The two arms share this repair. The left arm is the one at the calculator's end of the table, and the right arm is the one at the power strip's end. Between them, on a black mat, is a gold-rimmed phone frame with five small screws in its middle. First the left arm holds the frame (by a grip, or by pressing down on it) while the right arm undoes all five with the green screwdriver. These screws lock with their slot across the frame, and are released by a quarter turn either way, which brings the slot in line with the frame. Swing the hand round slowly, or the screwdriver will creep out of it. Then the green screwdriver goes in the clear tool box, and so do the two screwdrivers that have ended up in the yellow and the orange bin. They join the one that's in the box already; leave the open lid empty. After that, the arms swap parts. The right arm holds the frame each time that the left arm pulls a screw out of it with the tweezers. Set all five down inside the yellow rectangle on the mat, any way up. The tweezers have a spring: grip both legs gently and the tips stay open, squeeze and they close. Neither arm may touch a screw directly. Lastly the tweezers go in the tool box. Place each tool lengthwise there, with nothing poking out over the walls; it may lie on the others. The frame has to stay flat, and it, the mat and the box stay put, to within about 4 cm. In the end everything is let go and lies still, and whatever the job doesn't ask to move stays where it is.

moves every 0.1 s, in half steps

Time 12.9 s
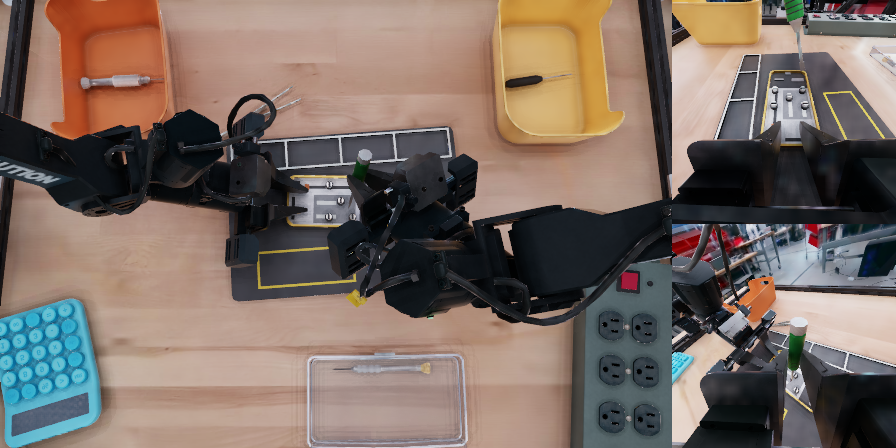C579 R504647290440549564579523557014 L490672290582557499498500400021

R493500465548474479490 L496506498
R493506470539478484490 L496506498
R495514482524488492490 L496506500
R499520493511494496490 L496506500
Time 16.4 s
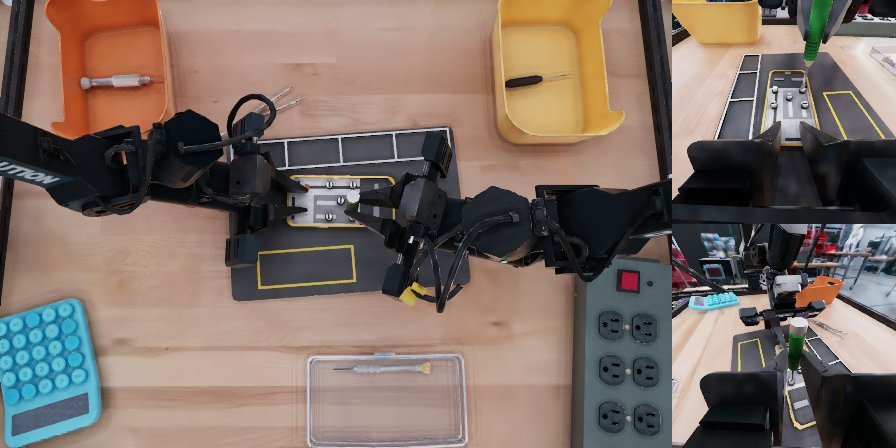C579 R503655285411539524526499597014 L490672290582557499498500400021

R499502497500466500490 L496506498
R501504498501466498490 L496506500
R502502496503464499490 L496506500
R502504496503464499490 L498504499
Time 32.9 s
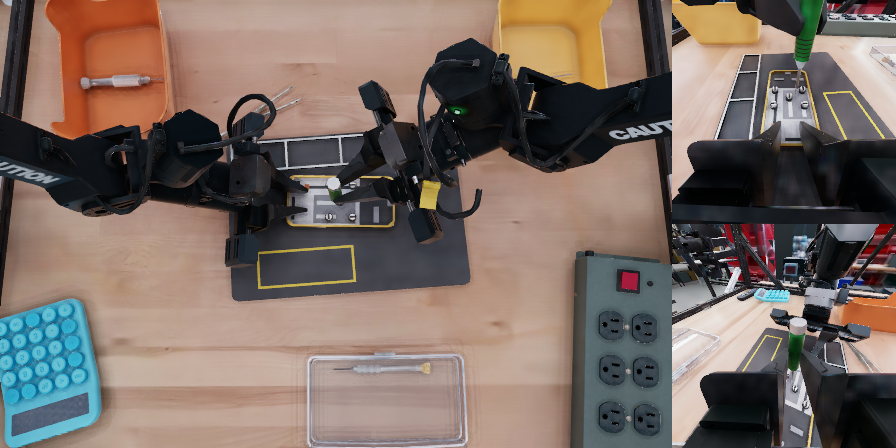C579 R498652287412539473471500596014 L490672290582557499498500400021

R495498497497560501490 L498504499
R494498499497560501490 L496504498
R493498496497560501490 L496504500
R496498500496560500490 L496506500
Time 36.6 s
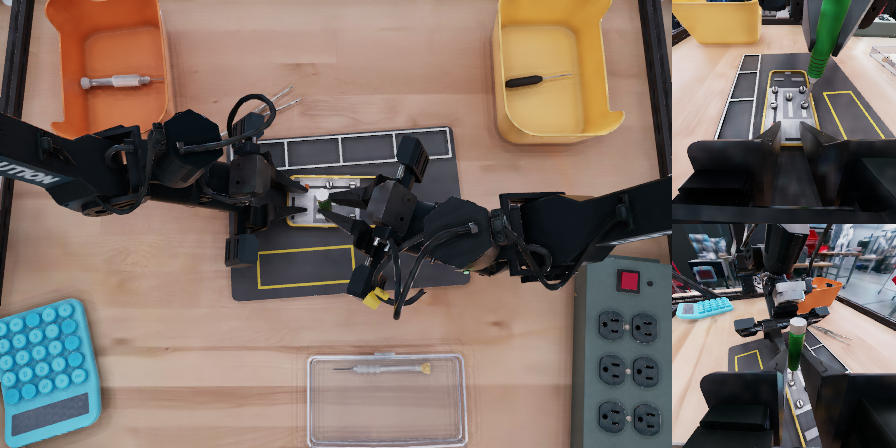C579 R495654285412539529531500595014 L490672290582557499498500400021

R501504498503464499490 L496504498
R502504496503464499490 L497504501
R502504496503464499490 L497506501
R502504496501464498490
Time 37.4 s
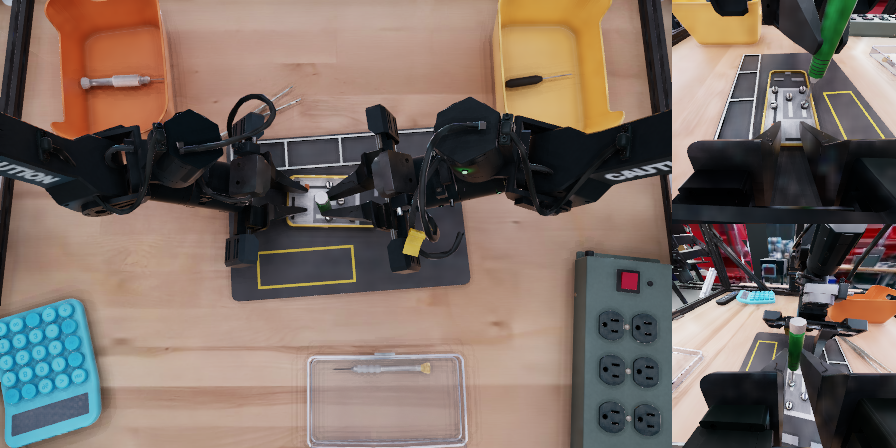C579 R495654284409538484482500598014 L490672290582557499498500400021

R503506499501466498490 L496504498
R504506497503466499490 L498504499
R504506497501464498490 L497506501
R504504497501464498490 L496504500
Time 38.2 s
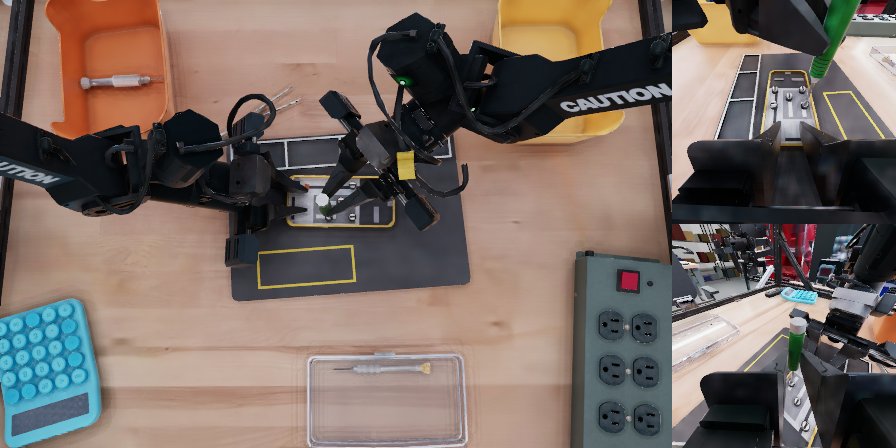C579 R495654283428539443438500578014 L490672290582557499498500400021

R503502499501472498490 L498504499
R503502499500476500490 L497504501
R503496499500486500490 L496504500
R503490499500494500490 L498504499
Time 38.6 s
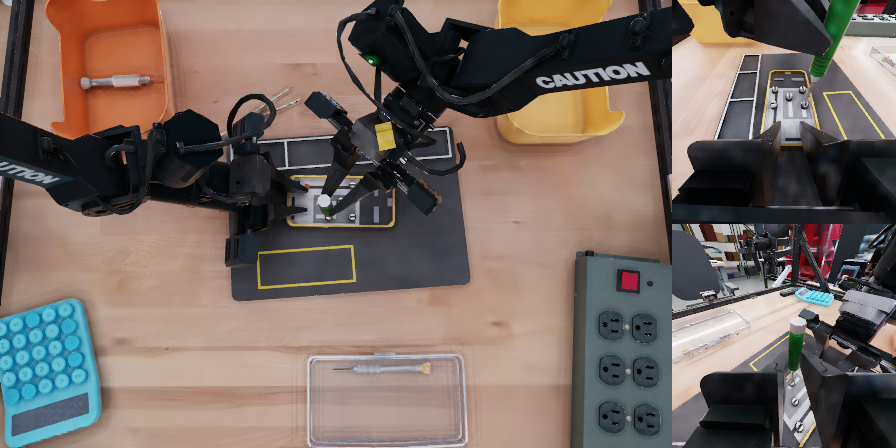C579 R496654283436539433428500569014 L490672290582557499498500400021

R501488503500510500490 L498506499
R499486506500522500490 L496504498
R497494510498542499490 L496504498
R497498514498554499490 L497504501
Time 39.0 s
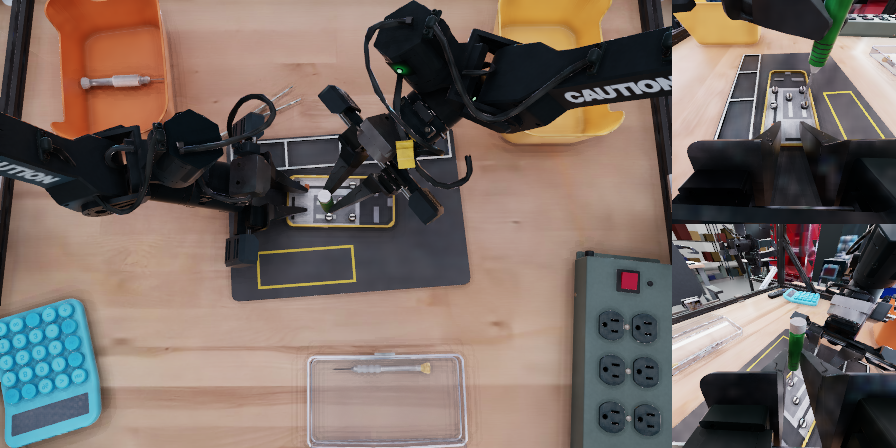C579 R496652284428539443438500578014 L490672290582557499498500400021

R497500514497560501490 L497504501
R498498517497560501490 L498504499
R498498517497560501490 L498504499
R500502518496560500490 L496504498
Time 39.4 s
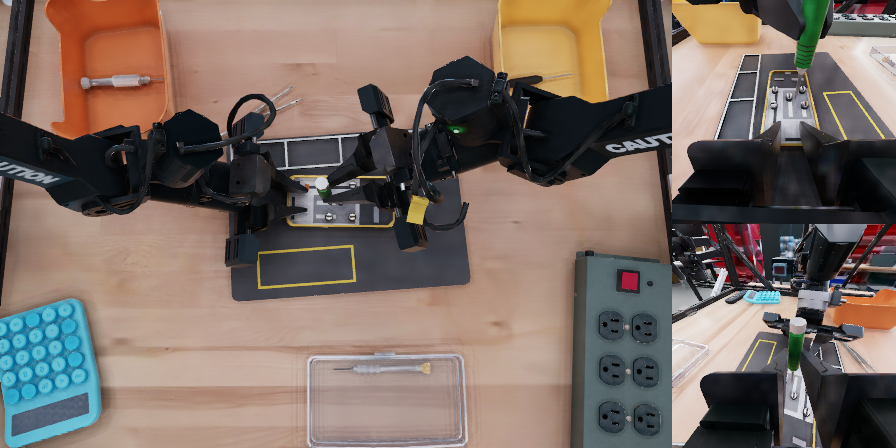C579 R495652288410539482481500598014 L490672290582557499498500400021

R500502518496560500490 L496504500
R500500518498560499490 L496506500
R500500518498560499490 L498506499
R501500516497560501490 L498504499
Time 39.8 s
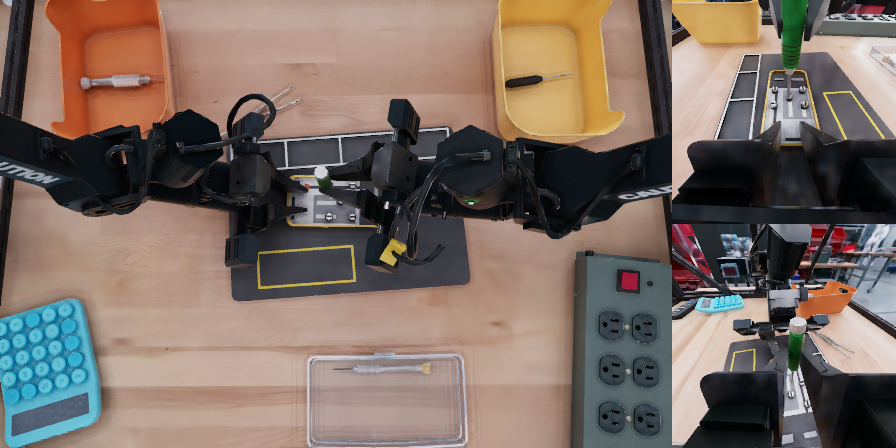C579 R495652291410539520522499598014 L490672290582557499498500400021

R502500519497560501490 L498504499
R502500519497560501490 L496504498
R502500519498558499490 L496504498
R503502517498556499490 L496506498
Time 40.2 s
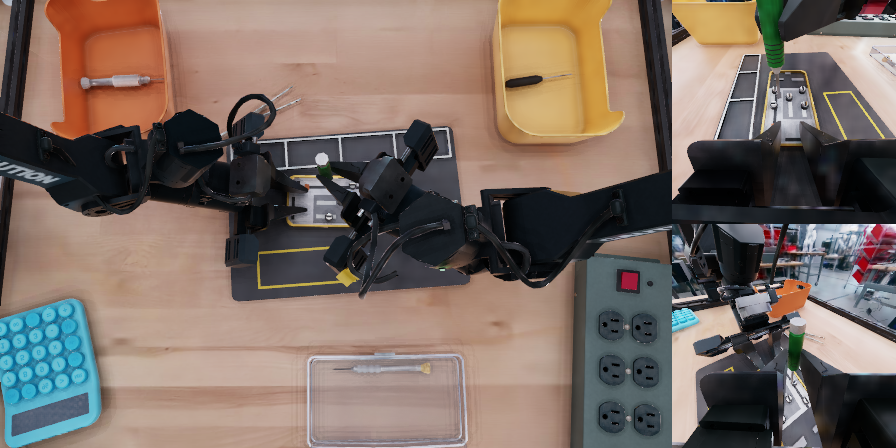C579 R495652295426539554558499581014 L490672290582557499498500400021

R503502512498542499490 L496504500
R501502507498528499490 L497504501
R500500504500514500490 L496506498
L496504498
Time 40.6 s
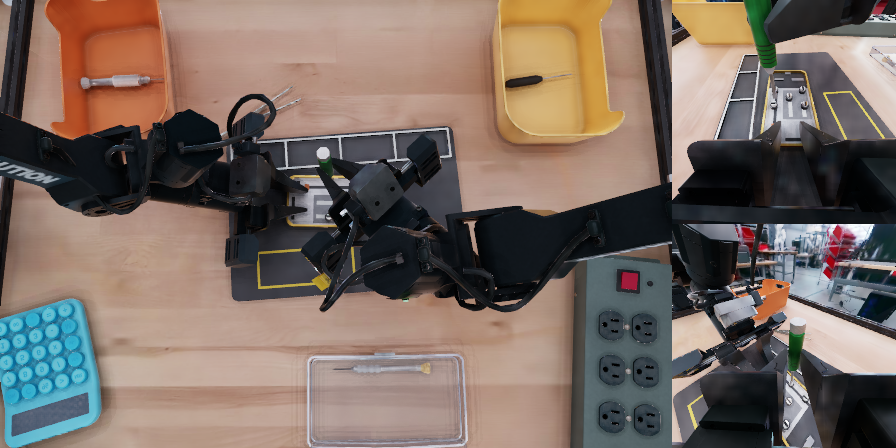C579 R496652296436539566572499570014 L490672290582557499498500400021

L496504498
L497506501
L497504501
L496504498
L498504499
L498504499
L496504500
L496504498
R500500500 L498506499
R501500498501500503490 L496506498
R501502498504500506490 L496504500
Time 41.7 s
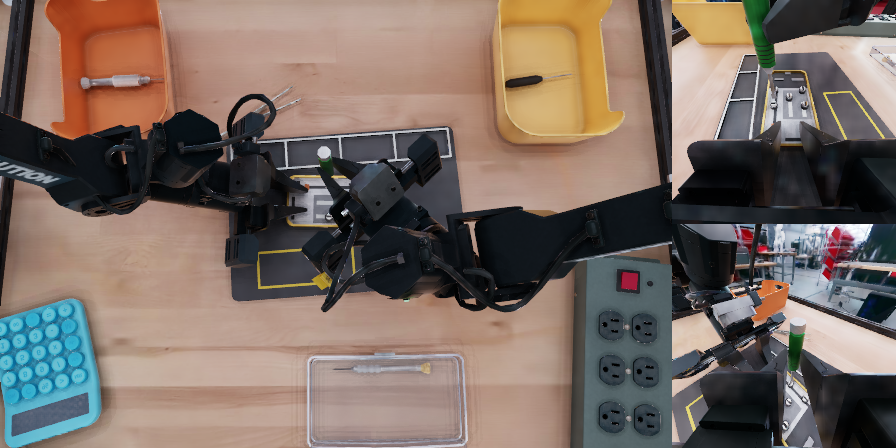C579 R496652296436538567572500569014 L490672290582557499498500400021

R501504498505500507490 L498504499
R501504498505500504490 L498506499
R501506498504500502490 L496504498
R500510500 L496504498
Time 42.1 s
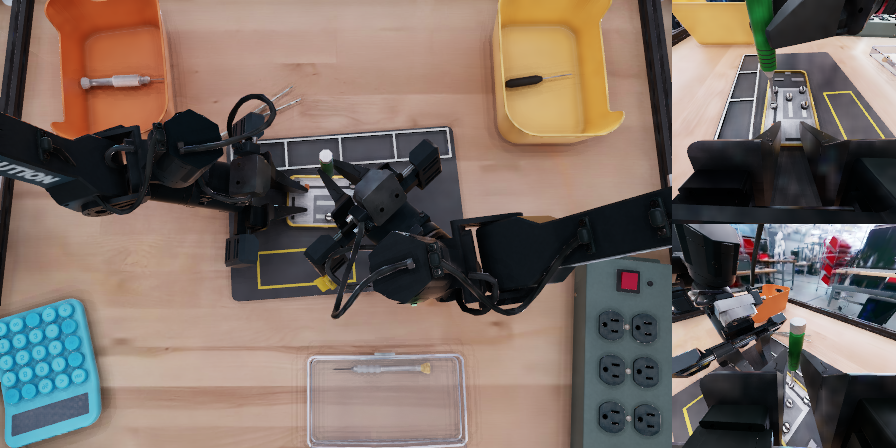C579 R496653296435534568572500569014 L490672290582557499498500400021

R500512500 L498506499
R500508500 L496504500
R500506500500498500490 L496504498
R500504500502490501490 L498506499
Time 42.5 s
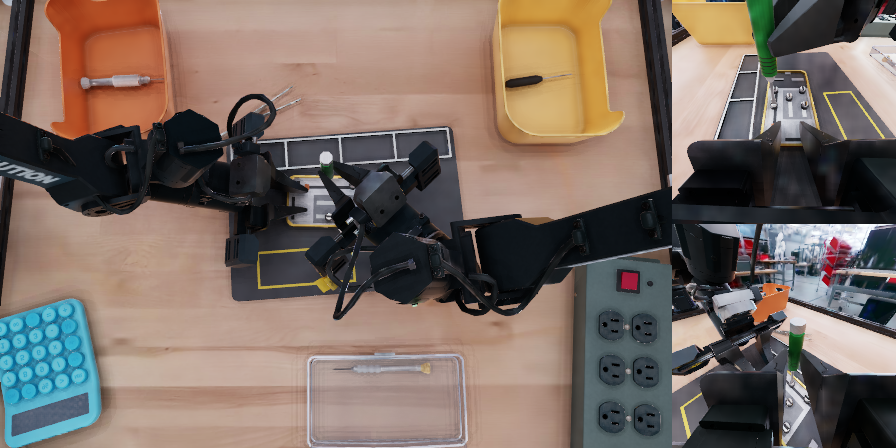C579 R496654296434533567571500570014 L490672290582557499498500400021

R501504498502482501490 L498504499
R501502498501472498490 L496504500
R499502497501468498490 L496504498
R499502497503464499490 L496506498
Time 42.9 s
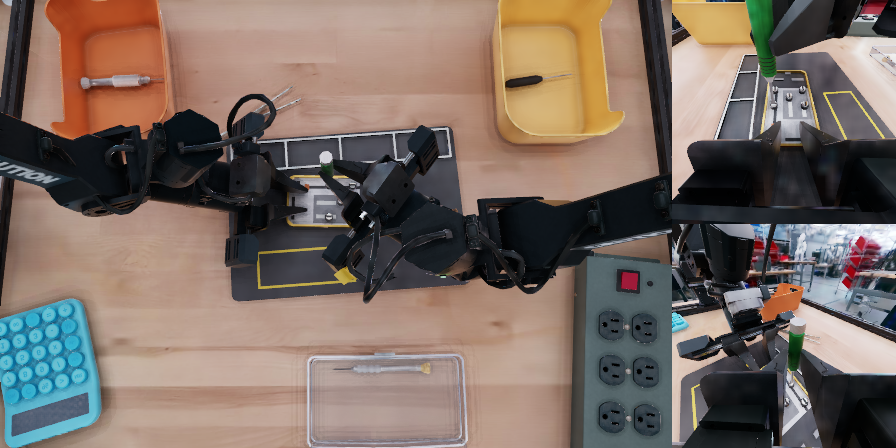C579 R496654296423533554557500582014 L490672290582557499498500400021

R499502497502464501490 L498506499
R501502498500464500490 L497504501
R501502498501464498490 L496504500
R499502497503464499490 L496504498
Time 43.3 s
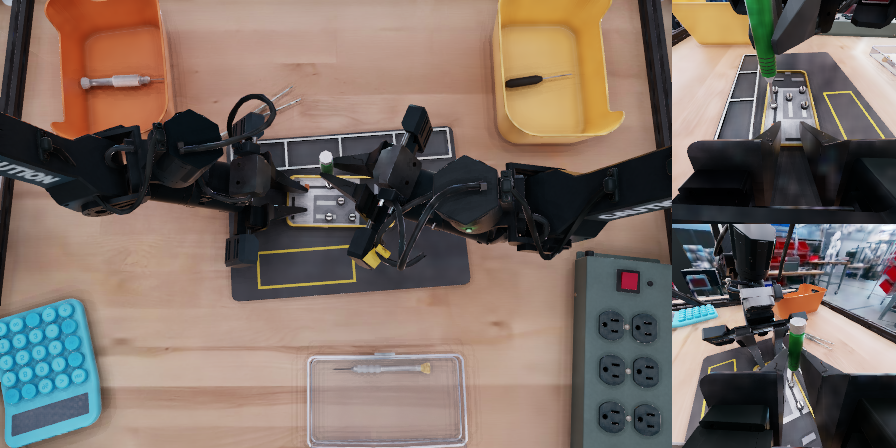C579 R496654296412533534535500593014 L490672290582557499498500400021

R500502496503464499490 L498506499
R500500496502466501490 L498506499
R502502496501464498490 L496504500
R501504498501464498490 L496504498
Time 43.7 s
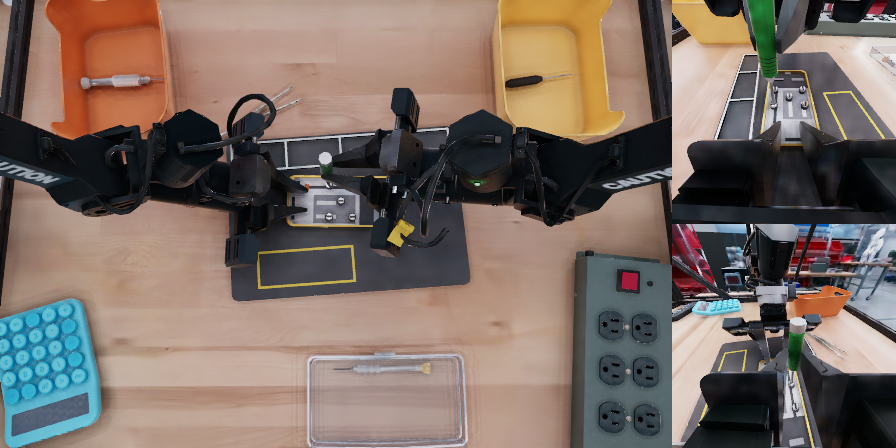C579 R496654295406533511512500599014 L490672290582557499498500400021

R502502496501464498490 L498504499
R502502496502464501490 L498504499
R501504498503464499490 L496504498
R502502496501464498490 L496504498
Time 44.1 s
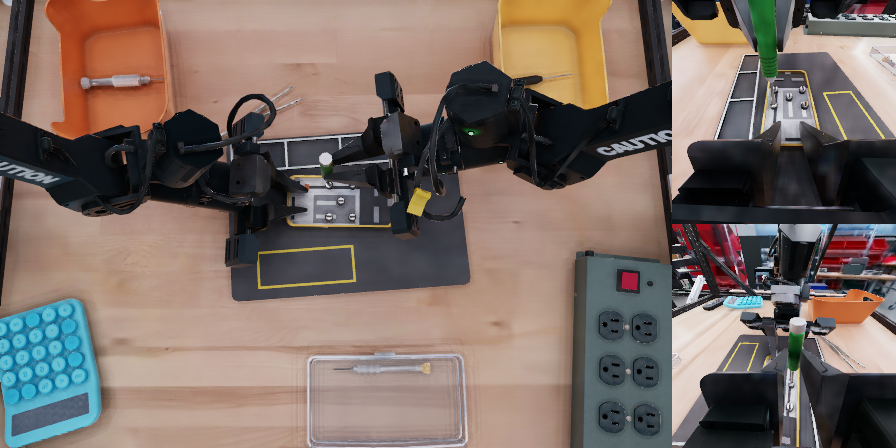C579 R496654295406533488487500599014 L490672290582557499498500400021

R502502496501466498490 L497504501
R501502498500466500490 L496506500
R502502496500464500490 L496506498
R502504496501464498490 L496506498
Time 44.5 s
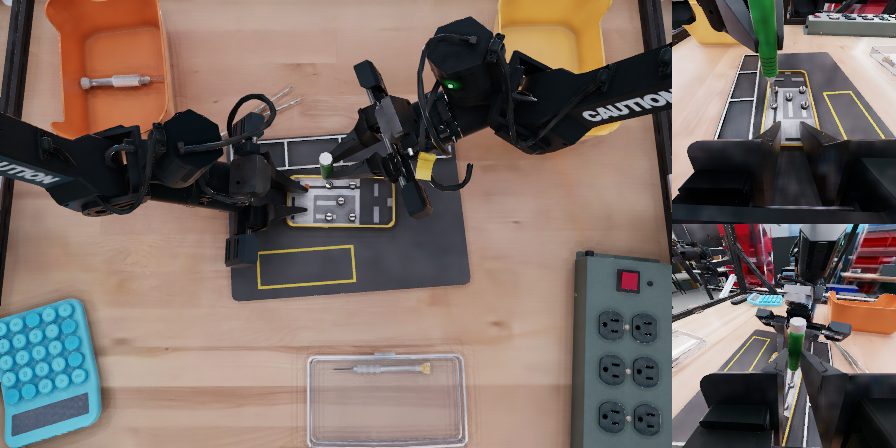C579 R496654295412533466464500593014 L490672290582557499498500400021

R502504496503464499490 L496506500
R501500498503464499490 L496504500
R502502496501464498490 L498504499
R502504496499466497490 L498504499
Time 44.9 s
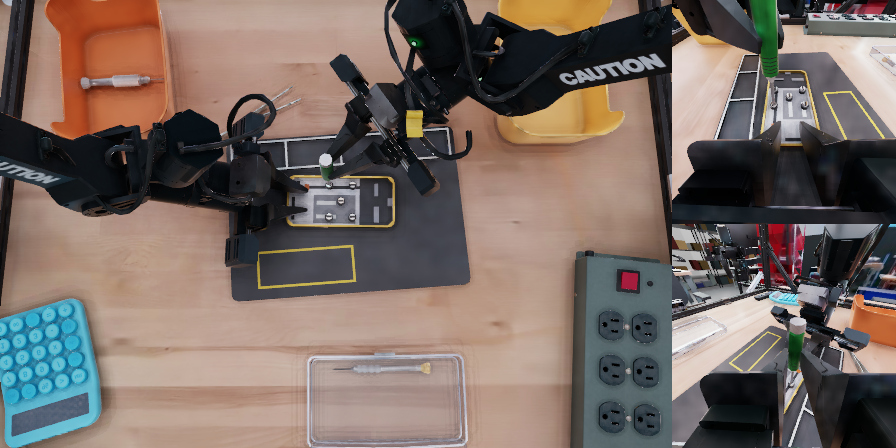C579 R496654294423534446443500582014 L490672290582557499498500400021

R504502497500466500490 L496504498
R503502499500468500490 L496504498
R501502498500470500490 L496506500
R501494498500480500490 L497506501
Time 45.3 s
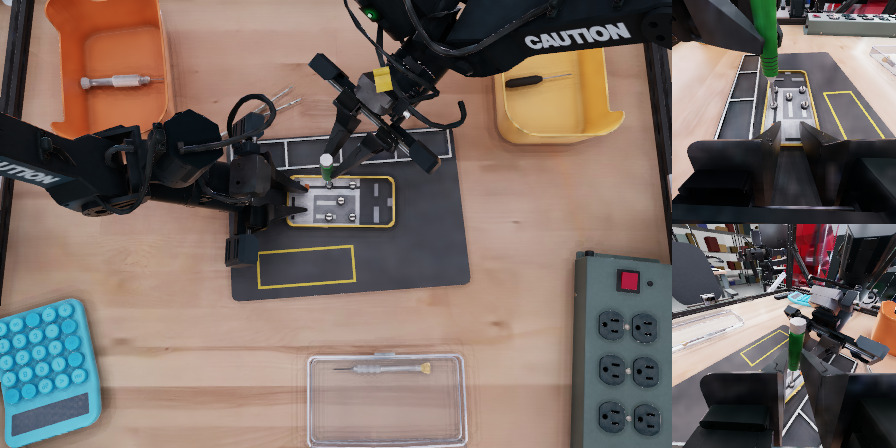C579 R496654294436533431427499568014 L490672290582557499498500400021

R502490496500490500490 L498504499
R502478492499498497490 L496504498
R501464489502502496490 L496506498
R504462460507510486490 L497504501
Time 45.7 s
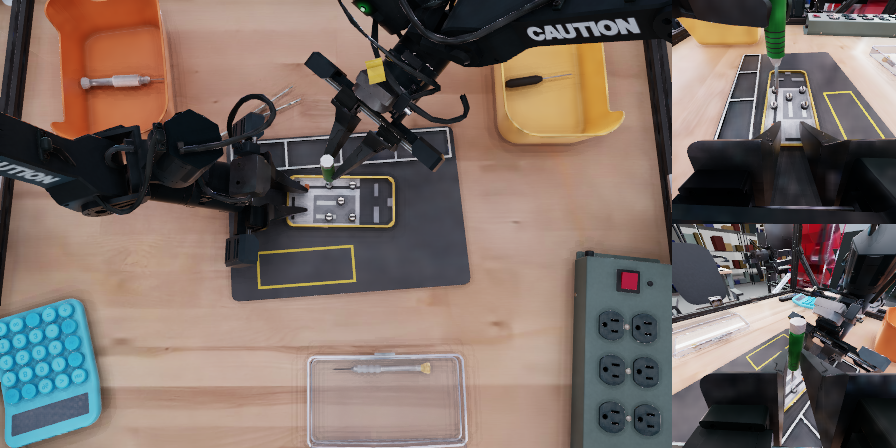C579 R497649292438536431426501567014 L490672290582557499498500400021

R507468435510518474490 L497504501
R508480410515526465490 L498504499
R511488401517530461490 L498504499
R511498396518530460490 L496504498
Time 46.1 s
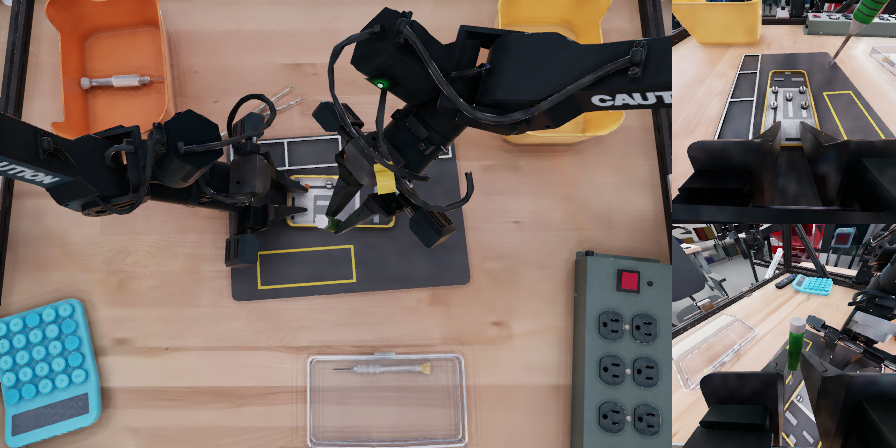C579 R498646274439558447440509579014 L490672290582557499498500400021

R512502397516530459490 L496504500
R515506396517530457490 L497506501
R513508395518532458490 L498506499
R514514398518532458490 L496504498
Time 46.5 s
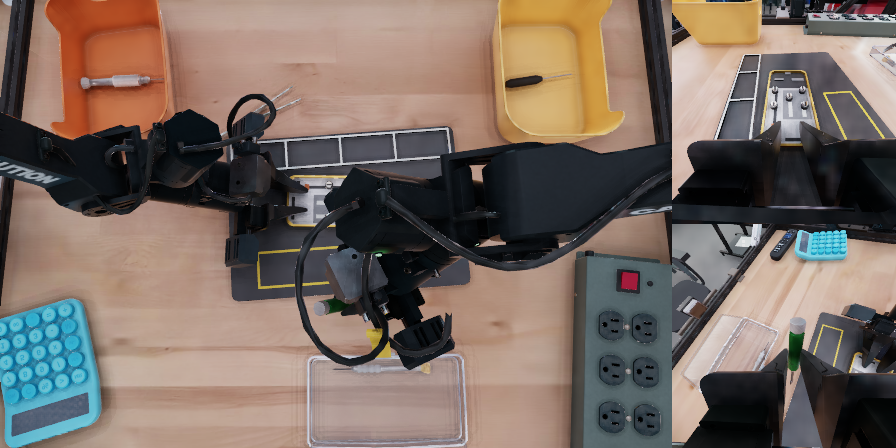C579 R501648253451581468460512591014 L490672290582557499498500400021

R517520401519530456490 L496504498
R520524405519530456490 L496504500
R522528404519530456490 L496504500
R521532408518530458490 L498506499
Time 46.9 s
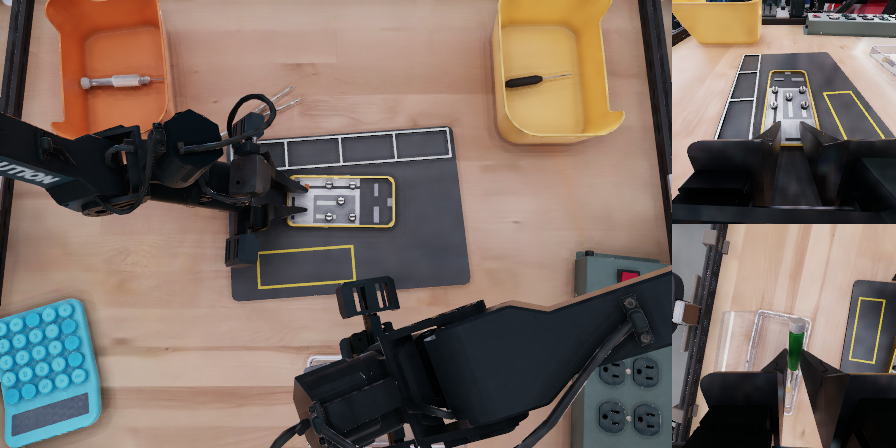C579 R505653234474596489483506598014 L490672290582557499498500400021

R522534413518530458490 L498506499
R517528437513522469490 L496504498
R514518458508514479490 L496504498
R504508482504506491490 L497504501
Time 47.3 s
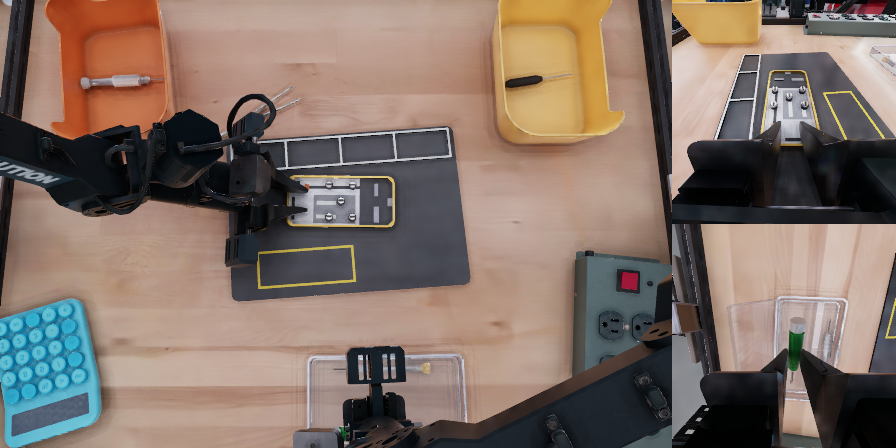C579 R508658222492600500497500600014 L490672290582557499498500400021

R501502494 L497504501
L496506498
L498504499
L496506498
L496504500
L496506500
L498506499
R500508500 L496496498
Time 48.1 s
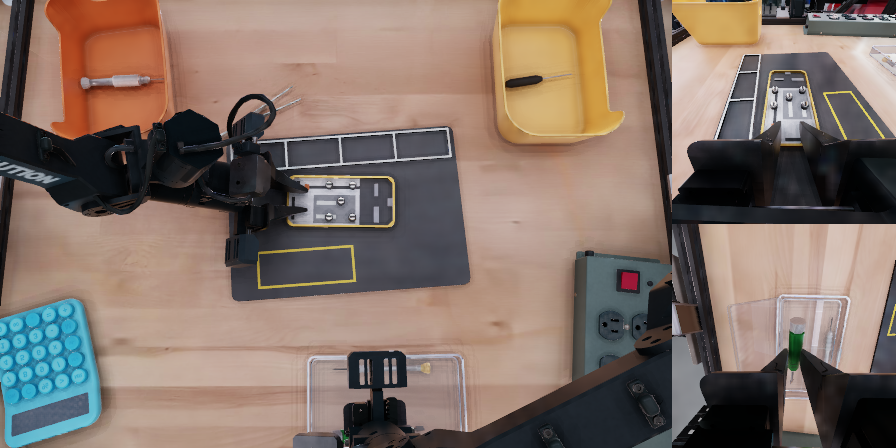C579 R508658222493600501497499600014 L489672290582557499498500400021

R500516500500500496490 L494488499
R497532501500500491490 L494468499
R495540502501500489490 L495452502
R495540502500500491490 L484448510501500507513
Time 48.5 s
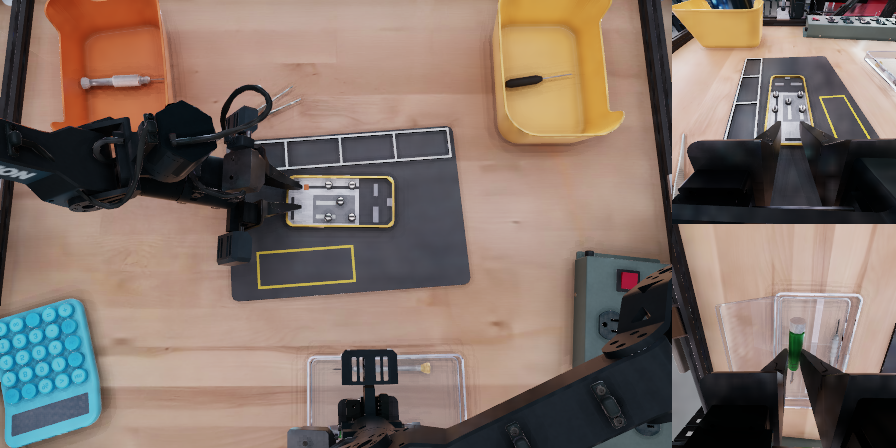C579 R507664222498600501497499600014 L488666291581559499499500400023

R496534500 L473454518501498516513
R496528498 L457462528499498529509
R494528499 L446468534499498538500
R496520500 L440470537500498542500
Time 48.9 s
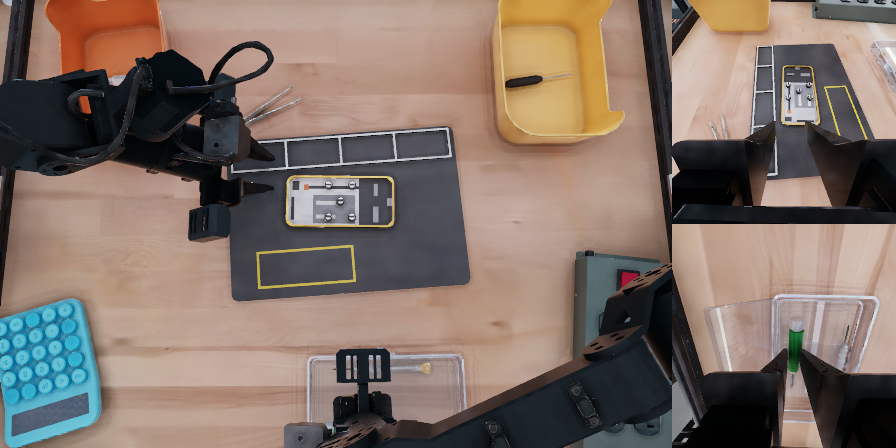C579 R506669222498600501497499600014 L479660296566575499500499400033

R497514501 L440472537500498542500
R499510502 L440470540500496542500
R502506501 L440472540500496542500
R503504499501500498514 L439472539500498542500
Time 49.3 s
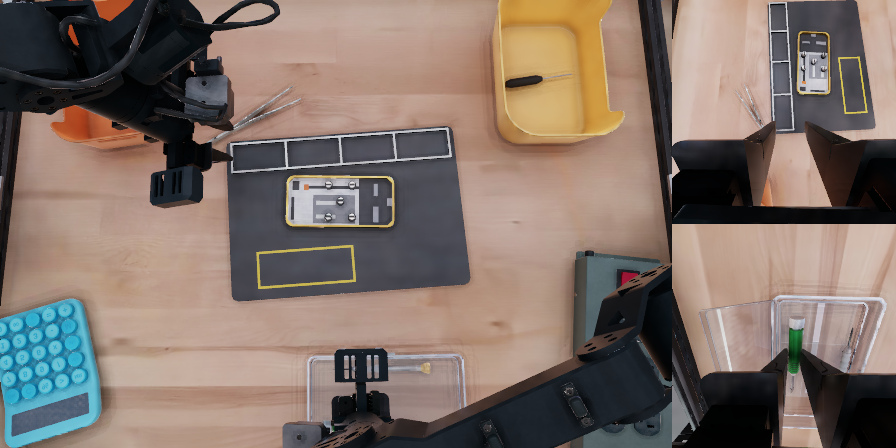C579 R506670222499600501497499600014 L467654304541591500502499400033

R502504501501500498506 L439472539500498542500
R500492500 L438472541500498540500
R502480501499500502500 L439476539500498540500
R507464512500500504514 L435484542501498530500
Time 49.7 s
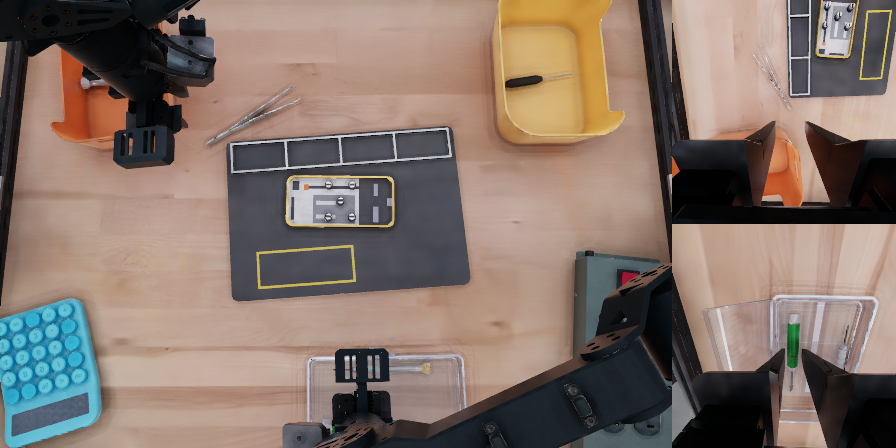C579 R507668222498600501497499600022 L454649312515599500504499400033

R515452525500500504514 L436490544501500516500
R534456563501498503509 L434498548501500507500
R549466600502496501500 L432502549
R560478623503494499500 L431506546
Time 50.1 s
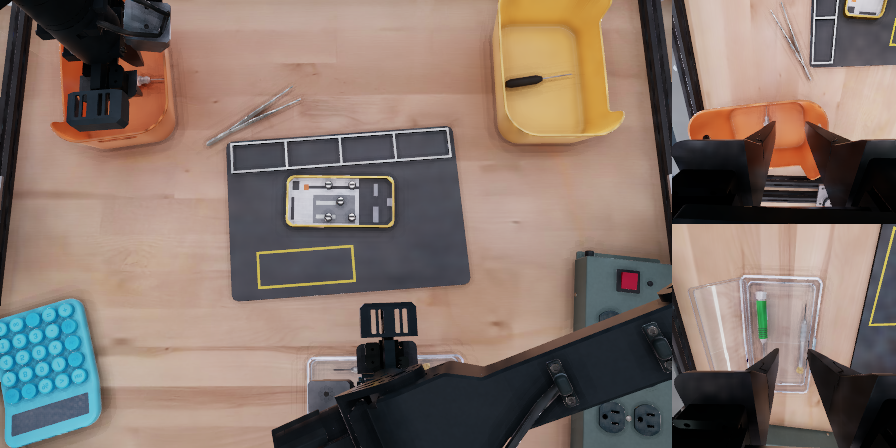C579 R514659237497600501495499600033 L440649322509600500504500400033

R565480627501492498500 L432508544
R567480631501492498500 L442520541
R567480631501494498500 L451532536
R567480631503494499500 L468530524
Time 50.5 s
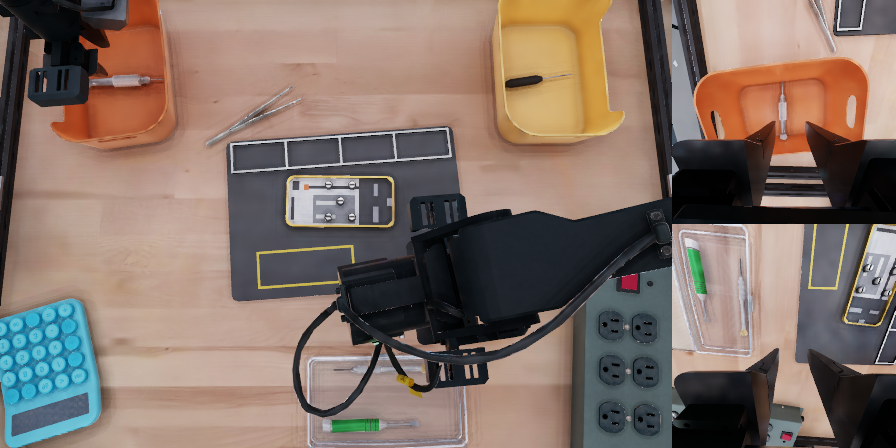C579 R527654263498600501491499600033 L429653329509600500504499400033

R568480629502494496500 L479524516
R568480629502494496500 L492512507
R568480629501492498500 L499504502
R570482630501494498500 L502498501
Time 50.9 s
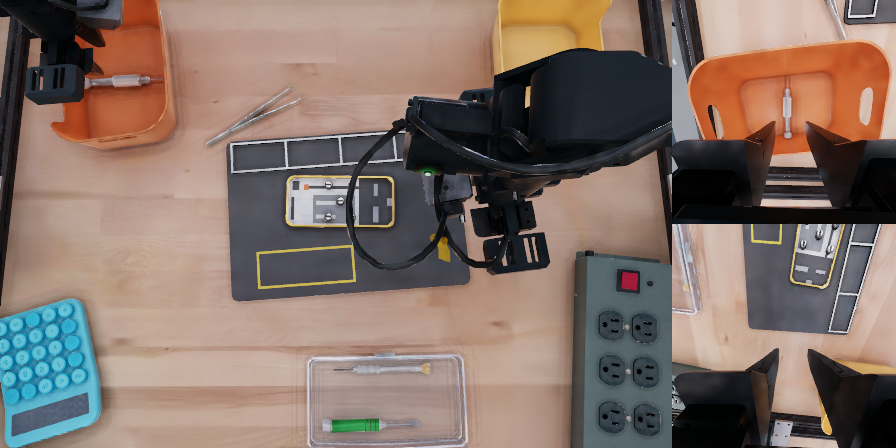C579 R541650289499600501486499599033 L427655330510600500504499400033

R568484629501494498500
R565490623
R563498617501496498500
R557506610
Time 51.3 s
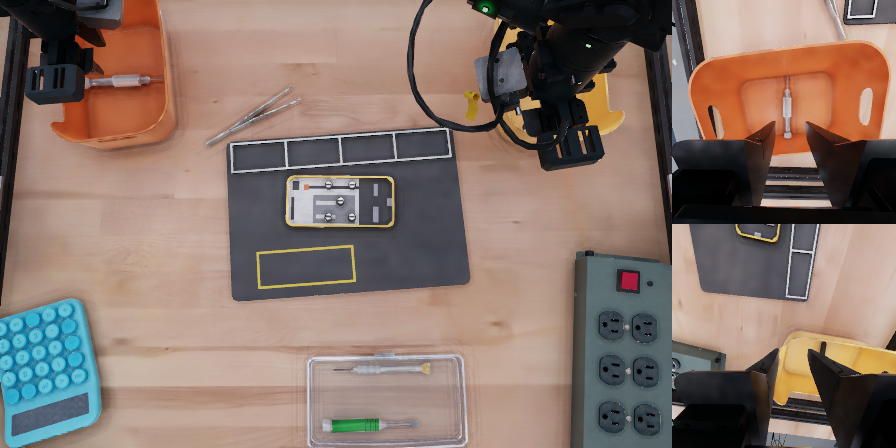C579 R554648313500600500484500599033 L427655330510600500504499400033

R556510605503500499500
R545524586
R535536570
R519536543
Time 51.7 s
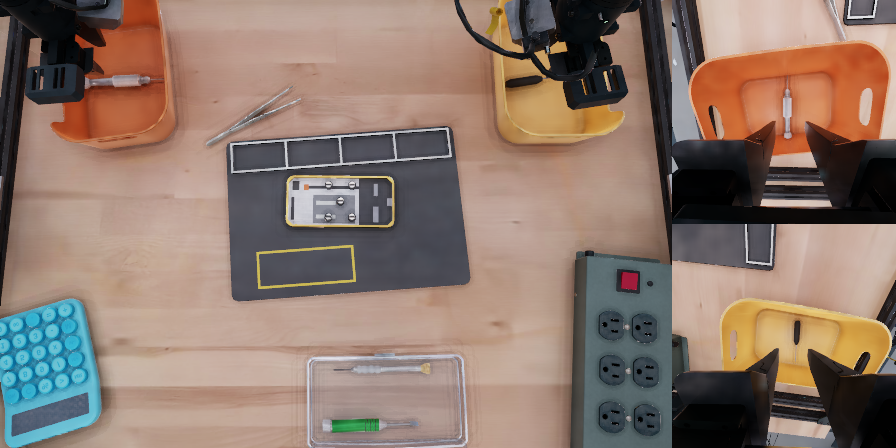C579 R562653329500600501483499599033 L428655331510600500504499400033

R512528526
R505514509
R503506504
R501502498
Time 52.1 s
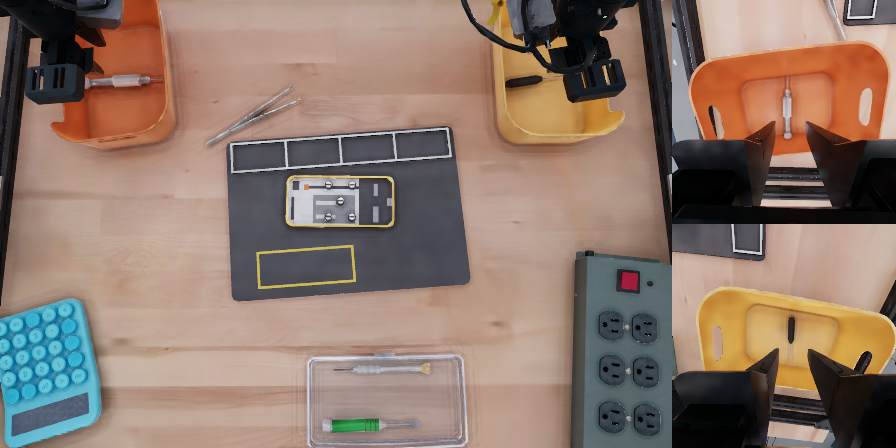C579 R563656331500600500484500599033 L428655330510600500504499400033

hold
R500510500 L500510500
R500518500 L498520499
R500540500 L498540499500498500500
R500554500 L499556502499496502500
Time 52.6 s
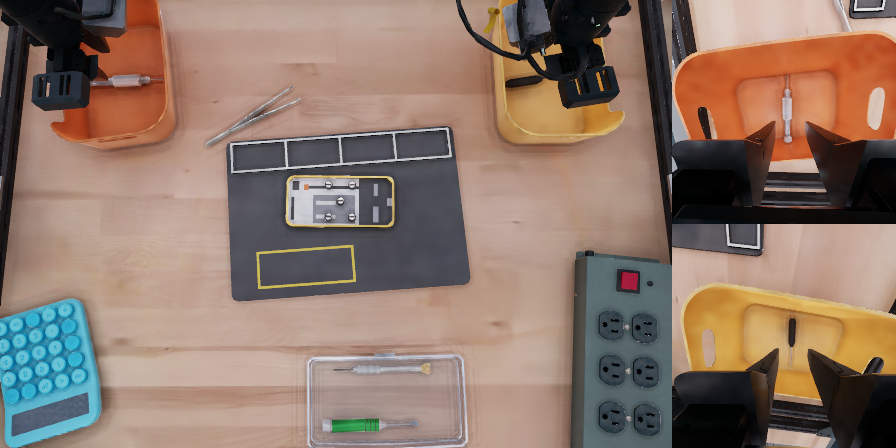C579 R563661331500600500483500599033 L427660330510599500504500400033

R499558502500500500489 L499560502499496502492
R501554503500500500489 L499554502500496500492
R502544501500500500493 L499542502500498500495
R500534500 L500534500
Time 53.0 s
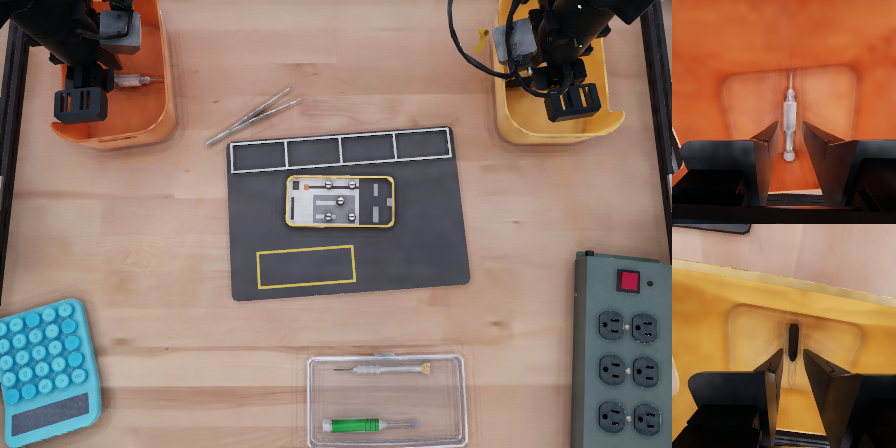C579 R563671332500600501483499599023 L427670331510600500506500400026

R500522500 L500522500
R501516498 L500514500
R501506498 L500506500
L498504499
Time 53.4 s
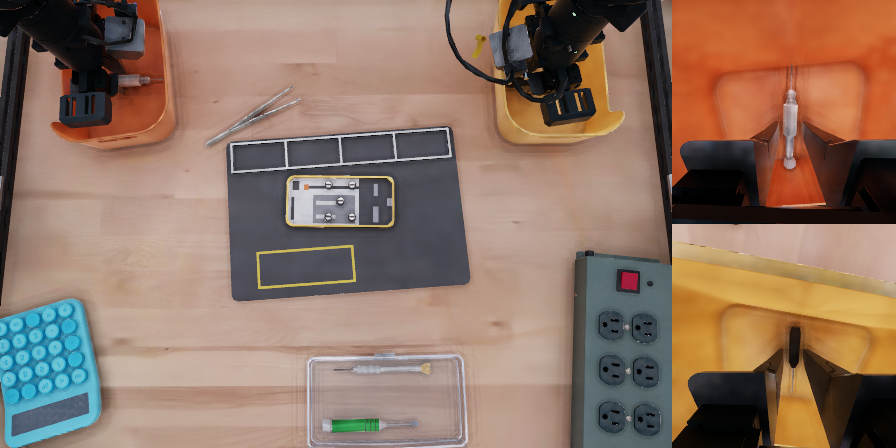C579 R563673332500600501483499599023 L427672331510600500506499400026

R501502498498500499477 L498502499500500500474
R501502498498500499477 L500502500500500500473
R500500500500500500489 L500502500500500500485
R500500500500500500489 L500500500500500500486
R501502498500500500489 L500500500500500500486
L500500500500500500486
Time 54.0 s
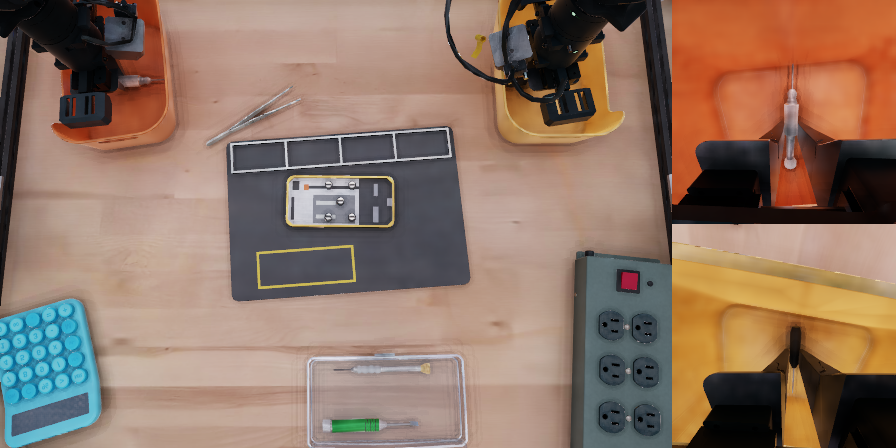C579 R563673332500600500483499599011 L427673331510600500506500400014

hold
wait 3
R503486499 L500488500
R501474498 L501474498
R500444500 L503446499
